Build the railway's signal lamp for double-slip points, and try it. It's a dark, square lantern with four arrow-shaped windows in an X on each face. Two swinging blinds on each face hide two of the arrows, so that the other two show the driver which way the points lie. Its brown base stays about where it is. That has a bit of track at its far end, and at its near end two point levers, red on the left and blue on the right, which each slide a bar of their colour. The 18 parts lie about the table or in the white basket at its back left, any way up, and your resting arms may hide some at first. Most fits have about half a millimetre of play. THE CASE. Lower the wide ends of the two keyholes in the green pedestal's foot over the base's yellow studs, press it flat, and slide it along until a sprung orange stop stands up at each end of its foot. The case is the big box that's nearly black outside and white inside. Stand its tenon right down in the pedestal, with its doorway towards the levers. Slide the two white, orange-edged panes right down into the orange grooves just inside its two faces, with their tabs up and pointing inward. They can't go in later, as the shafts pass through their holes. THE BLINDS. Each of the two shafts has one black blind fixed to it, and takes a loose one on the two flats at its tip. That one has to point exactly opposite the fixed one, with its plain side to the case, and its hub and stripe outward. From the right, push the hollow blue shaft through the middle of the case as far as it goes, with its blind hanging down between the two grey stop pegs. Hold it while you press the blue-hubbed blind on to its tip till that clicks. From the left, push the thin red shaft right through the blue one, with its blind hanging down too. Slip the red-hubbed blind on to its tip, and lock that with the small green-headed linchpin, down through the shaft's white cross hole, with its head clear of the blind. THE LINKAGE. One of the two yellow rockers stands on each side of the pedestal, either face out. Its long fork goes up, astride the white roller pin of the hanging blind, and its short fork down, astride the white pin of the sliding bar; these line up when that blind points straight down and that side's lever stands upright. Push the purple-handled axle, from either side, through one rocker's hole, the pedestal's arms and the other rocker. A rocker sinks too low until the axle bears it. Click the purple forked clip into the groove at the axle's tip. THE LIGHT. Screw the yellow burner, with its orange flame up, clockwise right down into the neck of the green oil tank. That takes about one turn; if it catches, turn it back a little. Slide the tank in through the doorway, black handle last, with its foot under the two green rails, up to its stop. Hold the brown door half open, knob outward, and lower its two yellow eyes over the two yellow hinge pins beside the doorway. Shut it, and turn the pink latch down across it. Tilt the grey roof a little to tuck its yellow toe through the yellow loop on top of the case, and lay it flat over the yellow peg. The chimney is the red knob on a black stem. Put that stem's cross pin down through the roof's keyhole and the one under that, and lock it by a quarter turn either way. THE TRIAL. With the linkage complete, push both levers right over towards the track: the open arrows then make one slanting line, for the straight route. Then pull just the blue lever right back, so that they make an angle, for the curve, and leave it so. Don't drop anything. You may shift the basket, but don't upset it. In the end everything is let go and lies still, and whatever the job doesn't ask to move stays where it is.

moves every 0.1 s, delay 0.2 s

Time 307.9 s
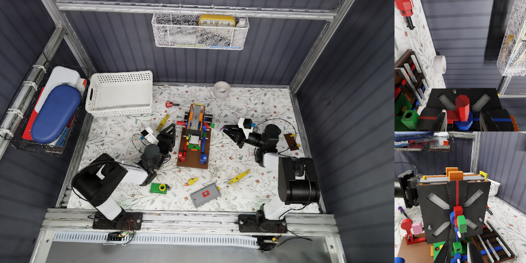C562 R537699359409503541541496591019 L480709367539507592510401503035

R540508480490527494500 L495512504490519522500
R540510480489527494500 L498511504490520522500
R540515480486528494500 L500511504490521522500
R541518480485528495500 L499512503490522523500
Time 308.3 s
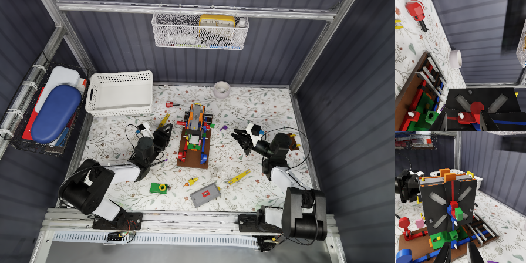C562 R548694351422507562562495578019 L476712370548524585530405509035

R541520479484528495500 L498513502489522523500
R540525480482527496500 L497512501490521523500
R538528481481525497500 L496511500490521522500
R526530488482517498500 L495511500490521522500
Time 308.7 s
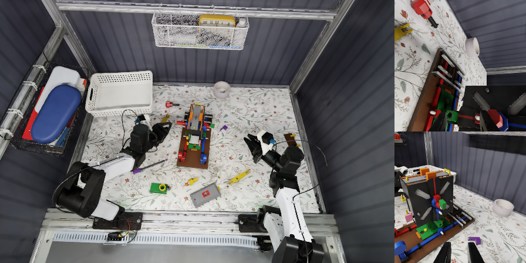C562 R560690343443513581581494558019 L474715372555542572551415510035

R515528494486510499500 L493514500489521522500
R506522500489505500500 L492519500487520523500
R504514502494503500500 L491522498486520523500
R503509502496502500500 L490520498486520523500
